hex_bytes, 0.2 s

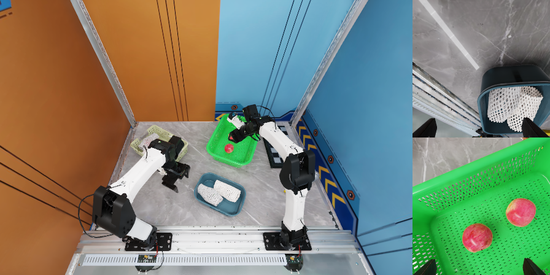R 157 714 622, -39 82 42, 74 1 67, 78. L -116 727 343, 25 96 -12, 50 -2 87, 80. Camera 879, 0 76 65, 100 0 0

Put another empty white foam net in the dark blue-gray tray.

done
